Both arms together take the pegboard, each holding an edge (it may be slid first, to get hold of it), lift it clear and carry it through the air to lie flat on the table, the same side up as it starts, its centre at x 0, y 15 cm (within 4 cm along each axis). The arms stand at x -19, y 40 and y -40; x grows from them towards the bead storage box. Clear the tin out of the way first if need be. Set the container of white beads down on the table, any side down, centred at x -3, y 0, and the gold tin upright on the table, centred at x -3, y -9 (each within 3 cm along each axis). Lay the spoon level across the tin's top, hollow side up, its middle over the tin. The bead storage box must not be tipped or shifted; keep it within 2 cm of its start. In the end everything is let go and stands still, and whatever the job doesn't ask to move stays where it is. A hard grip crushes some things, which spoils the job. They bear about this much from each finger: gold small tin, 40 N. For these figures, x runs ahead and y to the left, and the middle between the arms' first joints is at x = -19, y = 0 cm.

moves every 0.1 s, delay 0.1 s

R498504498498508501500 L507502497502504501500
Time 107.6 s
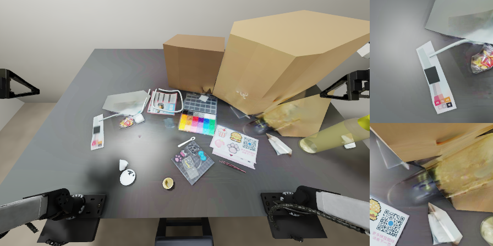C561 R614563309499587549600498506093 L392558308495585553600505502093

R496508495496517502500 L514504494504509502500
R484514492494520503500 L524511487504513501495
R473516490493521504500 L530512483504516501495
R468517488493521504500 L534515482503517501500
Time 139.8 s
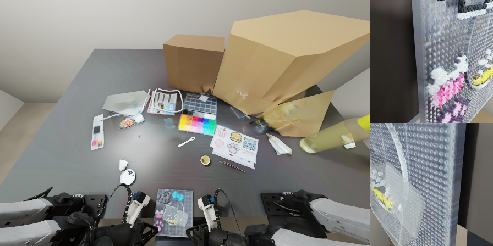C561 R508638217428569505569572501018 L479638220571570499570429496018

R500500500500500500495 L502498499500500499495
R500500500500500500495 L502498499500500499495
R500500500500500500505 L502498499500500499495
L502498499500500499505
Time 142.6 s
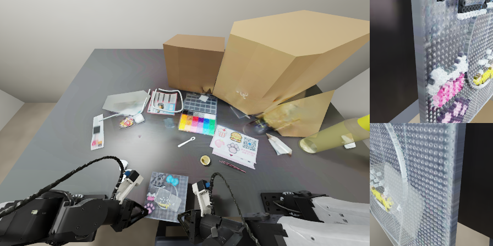C561 R499625232428568511568573494018 L471624238568573492572431489017

R482501526500502498500 L480505514499518498500
R483500525500503498500 L481504510498519498500
R483500526500503498500 L481503511498518498500
R483499525500503499500 L481501514498517498500
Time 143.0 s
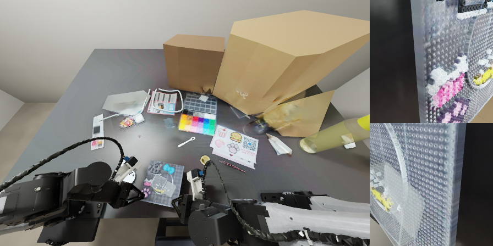C561 R494625240429569515569572491018 L466625248568573488571431485017

R484499525500503499500 L482500512498516497500
R483500527500503499500 L481499514497515497500
R482499527499503498500 L479500515496513498500
R483499525499503498500 L481500512495513498500
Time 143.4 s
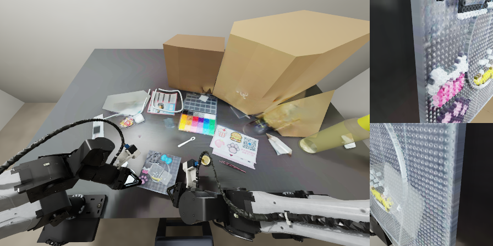C561 R489626250430569519568572487018 L462625260567573484570432481017

R482500525498502499500 L482501513495511498500
R482501523498502500500 L483501516495509497500
R482501522497502501500 L485501514495508497500
R482503520497502502500 L487504516495506497500
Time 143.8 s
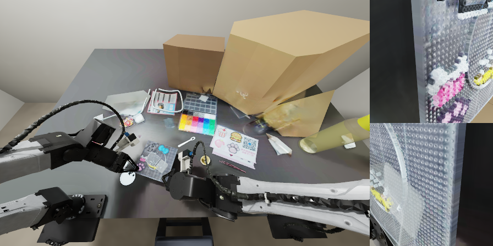C561 R484626260431569522567572483018 L457626271565573480570432478017

R483503516496502503500 L490506515495504497500
R484503512496502504500 L492507513495502497500
R487506508495501504500 L494509508495501497500
R488507504495500504500 L496510504495500497500
